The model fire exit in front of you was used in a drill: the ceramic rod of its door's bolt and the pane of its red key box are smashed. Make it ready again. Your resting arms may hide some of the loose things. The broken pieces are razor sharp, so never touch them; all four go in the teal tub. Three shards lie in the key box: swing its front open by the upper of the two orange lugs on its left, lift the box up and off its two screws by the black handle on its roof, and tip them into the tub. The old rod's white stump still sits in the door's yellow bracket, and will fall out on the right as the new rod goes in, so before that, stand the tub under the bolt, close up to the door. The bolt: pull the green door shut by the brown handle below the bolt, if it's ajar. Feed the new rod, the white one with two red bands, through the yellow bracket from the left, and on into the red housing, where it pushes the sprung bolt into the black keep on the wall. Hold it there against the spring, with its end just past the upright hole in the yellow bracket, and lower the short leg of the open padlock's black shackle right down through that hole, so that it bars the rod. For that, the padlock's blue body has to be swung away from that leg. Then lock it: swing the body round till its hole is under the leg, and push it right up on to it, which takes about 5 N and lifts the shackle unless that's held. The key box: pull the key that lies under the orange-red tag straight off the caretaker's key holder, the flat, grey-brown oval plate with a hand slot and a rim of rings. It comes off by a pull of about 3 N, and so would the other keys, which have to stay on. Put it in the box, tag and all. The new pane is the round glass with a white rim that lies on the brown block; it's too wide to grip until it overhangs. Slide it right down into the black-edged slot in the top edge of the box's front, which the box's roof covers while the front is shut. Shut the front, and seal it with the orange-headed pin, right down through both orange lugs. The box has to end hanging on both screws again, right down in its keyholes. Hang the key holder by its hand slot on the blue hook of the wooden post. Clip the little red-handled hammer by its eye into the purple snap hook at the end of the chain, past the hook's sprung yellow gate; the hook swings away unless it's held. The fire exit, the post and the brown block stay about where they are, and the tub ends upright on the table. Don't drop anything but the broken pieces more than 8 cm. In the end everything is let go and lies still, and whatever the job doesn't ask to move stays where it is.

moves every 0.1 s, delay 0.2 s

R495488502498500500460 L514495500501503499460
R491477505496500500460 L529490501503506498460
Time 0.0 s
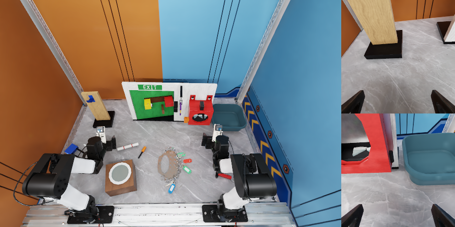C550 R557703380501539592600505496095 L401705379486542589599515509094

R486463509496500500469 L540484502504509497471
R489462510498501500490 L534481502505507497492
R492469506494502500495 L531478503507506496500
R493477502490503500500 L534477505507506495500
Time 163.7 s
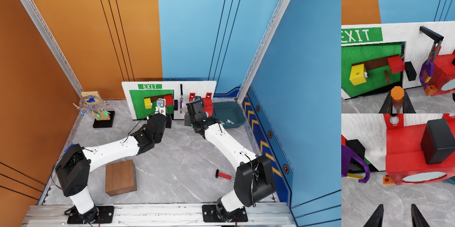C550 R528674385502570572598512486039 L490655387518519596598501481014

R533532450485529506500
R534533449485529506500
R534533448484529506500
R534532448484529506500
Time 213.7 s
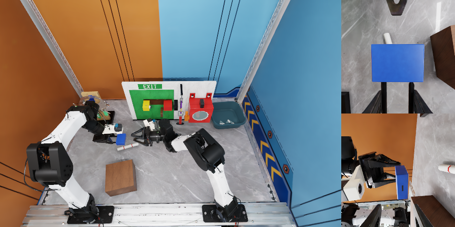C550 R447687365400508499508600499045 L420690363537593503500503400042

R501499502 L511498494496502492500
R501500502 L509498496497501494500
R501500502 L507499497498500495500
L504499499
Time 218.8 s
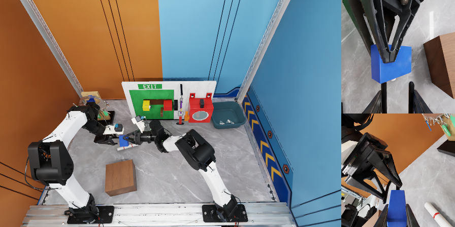C550 R435688366400506501504555583022 L424689361544590499498500400042

R500502500585495497500
R500502501585495497500
R500502501585495497500
R500502501585496497500
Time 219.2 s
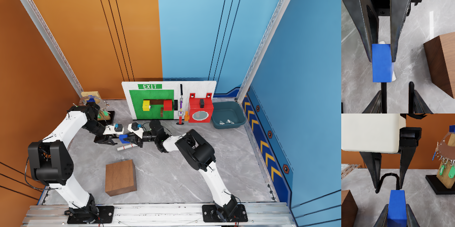C550 R435688366400506499498478598022 L423689361544590499498500400042

R500502501584496497500
R501502502584496497500
R501501502572497498500
R501501502560497498500
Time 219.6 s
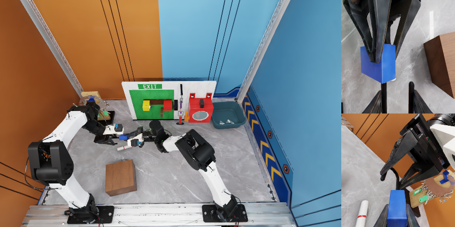C550 R435688366400508499493415552022 L423690361544590499498500400042

R500501502540498499500
R500500502524499499500
R500500502512500499500
R500500502506501499500
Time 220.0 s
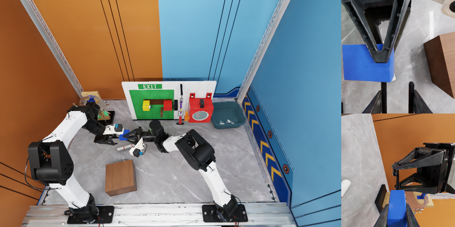C550 R435688366400508500492401507022 L423689361544590499498500400042

R500500502503501499500
hold
hold
hold
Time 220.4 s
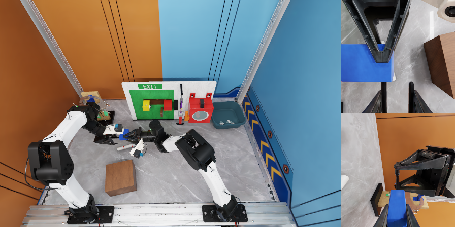C550 R435688366400508500492400501022 L423689361544590499498500400042

hold
hold
hold
hold
R500501501499501500523
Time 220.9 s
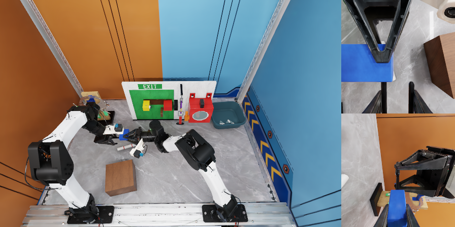C550 R435688366400508500492400501022 L423689361544590499498499400042

R500501501499500500523
R500499499500499500515
R500497497
R500496497
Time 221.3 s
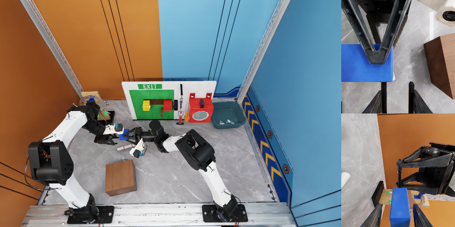C550 R435689367401510502490401502045 L423689361544590499500499400042

R500495498
R500495498
R500495498
R512495499
R524494501
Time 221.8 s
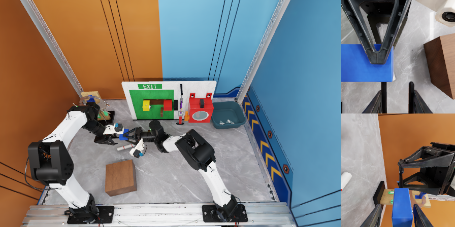C550 R435690366401510501490401503045 L424689361545590499499499400042

R538495500501501501500 L488501500
R547490501501503500500 L477503500500499501500
R546489501501503500500 L470505500
R543489500500507498500 L465513499499496501500
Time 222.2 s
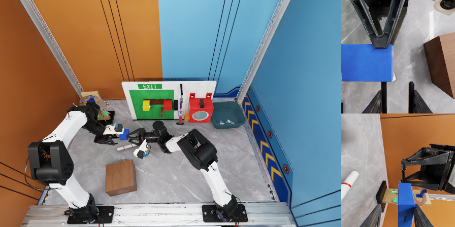C550 R446691367401512503489401505045 L420689362545589500499500400043

R542491498499510497500 L465521498498495501500
R541494497499512495500 L466526497497494502500
R543496502498515494500 L465532496496493502500
R545501506496518492500 L464536497496493502500
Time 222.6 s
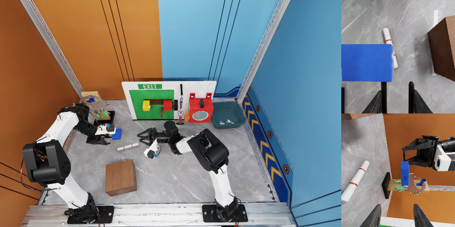C550 R459688365402515510486401508045 L410692362545589504506502400042

R544505506495518491500 L465537497496493502500
R545507507494518491500 L463539497495492502500
R546509507493518490500 L463539497495492502500
R546511507492518490500 L464537497495493503500
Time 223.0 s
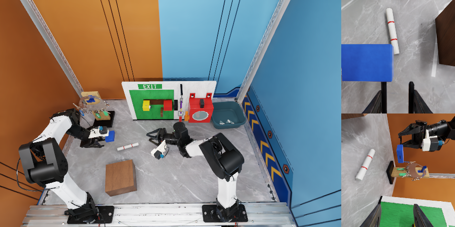C550 R470687366405520524482402513045 L401698361545589507513502401042

R547512506492518489500 L472540496495495503500
R548512506492518489500 L480541495495497503500
R547514505491517489500 L486541494495498502500
R548515506490517488500 L489540494495498502500
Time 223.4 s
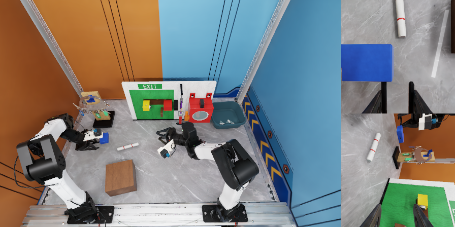C550 R485687369413530540477405522045 L392706362544589510520501402042

R549517505490516488500 L491538495496499502500
R549518503489516488500 L493536495496499502500
R550519502489516488500 L494532494496499502500
R550519502488515488500 L495529493495499502500
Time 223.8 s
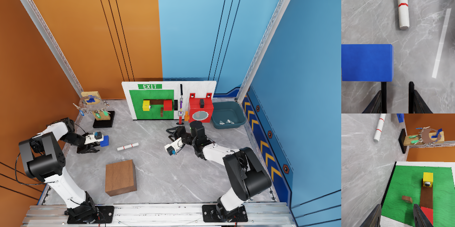C550 R497687372422539550474408531045 L391713362544589510521501402042

R549519502488515488500 L495526493495499502500
R550517502488515488500 L495522492495499502500
R549513504488514488500 L496520490494499502500
R548507506489514489500 L496517489494499501500
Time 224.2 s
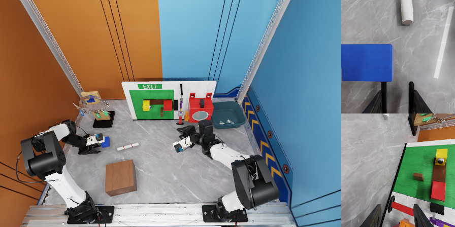C550 R511691374435551556471415544045 L391716363543590512521503402042

R548505507490513489500 L496517489494499501500
R549507505489513489500 L496516489493499501500
R549508504488513488500 L497517489493499501500
R549508504488513489500 L497514490494499501500
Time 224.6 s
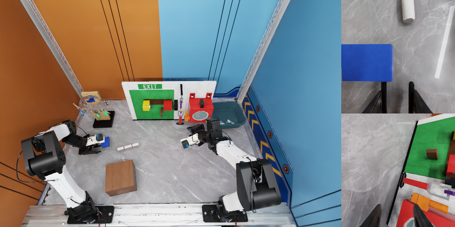C550 R528692378450563560471423556045 L390718363543590511521502402042

R549509504487512489500 L498509493496499501500
R549514503485512489500 L498503497
R535516499487508491500
R534516499486508492500
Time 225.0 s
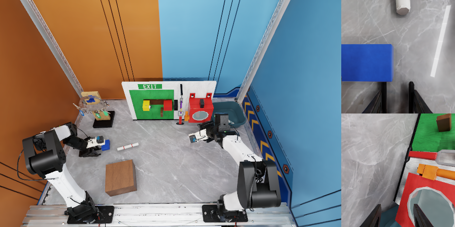C550 R542690382464571561473430565045 L390720361542590507521498402042

R537515499486509492500
R545513504485511491500
R537512501487509492500
R536514500486508492500
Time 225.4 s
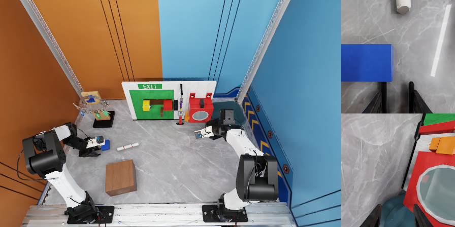C550 R553692385475578557475437574045 L390720361542590507521498402042

R538515499485508492500
R545514503483509492500
R538513499486508493500
R536513498485507493500
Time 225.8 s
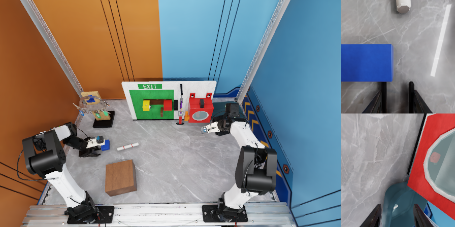C550 R562692389483583553478445580045 L390720361542591507521498402042

R536515497483507494500
R541514501482508493500
R537514498484508494500
R532515493484507495500
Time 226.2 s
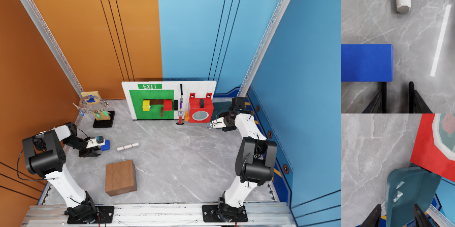C550 R575693394494589546482454587045 L390720361542591507521498402042

R526514491484505496500
R524513493485504497500
R522513492486504497500
R518513489487503498500
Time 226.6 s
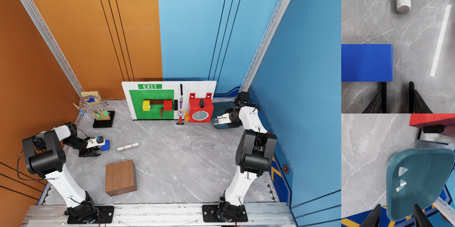C550 R583693397499592539486461591045 L390720361542591507521498402042

R514513488488503498500
R511513489489502498500
R511513489489502498500
R511512490489502499500
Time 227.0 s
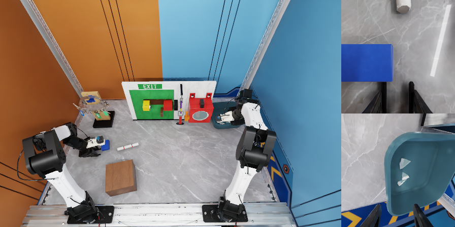C550 R587693398502593535488465593045 L390720361542591507521498402042

R512512490490502499500
R510512489490502499500
R507512488491501499500
R504512488491500499500
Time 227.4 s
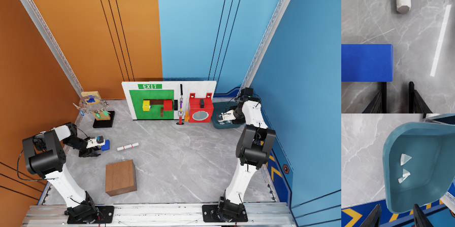C550 R590694399504594533489468594045 L390720361542591507521498402042

R503511488492500500500
R503511489493500500500
R502511489493500500500
R502510490494500500500
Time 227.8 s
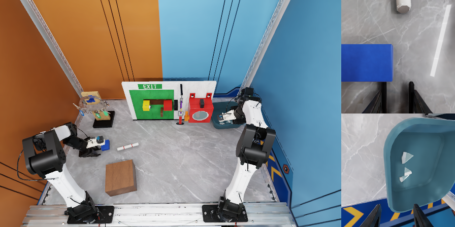C550 R590694398504595531490469595045 L390720361542591507521498402042

R502507493495500500500
R501503496
hold
hold
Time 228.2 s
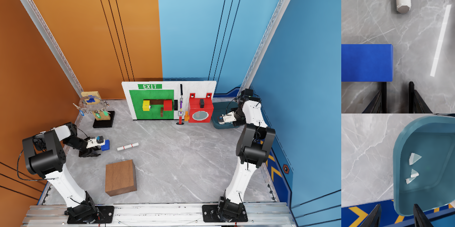C550 R591697396504597526490475596045 L390720361542591507521498402042

hold
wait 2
R498509503 L500500500500501500516
R496519506 L500500500500501500516
R496526507 L500500500500500500511
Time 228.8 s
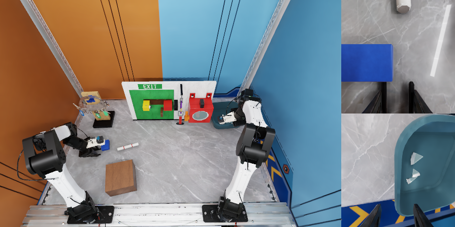C550 R591697396504597525490475596045 L390720361542591507521498402046

R498533507
R498532507 L497493499
R498528508 L494485499
R498519506 L491471499
